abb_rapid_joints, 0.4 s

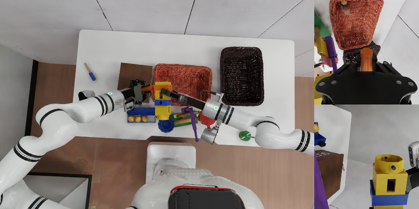R joints 56 69 28 107 117 7 35, 370 86 340, 35 89 -29, -14 36 92, 44. L joints -30 -45 -69 -106 -110 49 55, 382 163 318, 38 -56 -74, 92 15 36, 17. Camera 275 115 955, 8 1 -100, 5 -100 -1
T_ROB_R: MoveAbsJ [56.1,69.1,27.5,107.4,117.3,6.7,35.3], vmax, fine, tool0;
T_ROB_R: g_MoveTo 44.0;
T_ROB_L: MoveAbsJ [-30.4,-44.8,-68.9,-106.4,-110.5,49.4,55.4], vmax, fine, tool0;
T_ROB_L: g_MoveTo 17.4;

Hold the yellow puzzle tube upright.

T_ROB_R: MoveAbsJ [56.0,69.2,27.7,107.4,117.2,6.6,35.3], vmax, fine, tool0;
T_ROB_R: g_MoveTo 0.0;
T_ROB_L: MoveAbsJ [-32.6,-44.8,-68.2,-107.8,-109.4,48.9,52.4], vmax, fine, tool0;
T_ROB_L: g_MoveTo 0.0;
